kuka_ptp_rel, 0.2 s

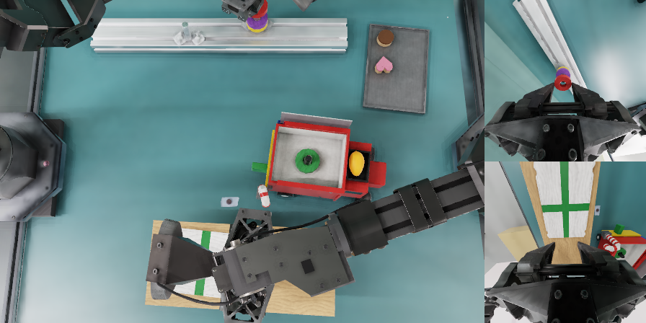R joints 20 31 -25 1 84 26, -176 6 134, 0 0 -100, 99 -11 0, 53. L joints 31 44 -40 0 87 61, 287 0 99, -1 2 -100, -88 48 2, 40. Camera -167 -9 796, 23 4 -97, 1 -100 -4

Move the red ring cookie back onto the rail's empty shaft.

R: GRIP(52.9)
L: PTP_REL {A1 0.03, A2 -0.56, A3 -0.92, A4 0.00, A5 1.40, A6 0.02}
L: GRIP(24.6)
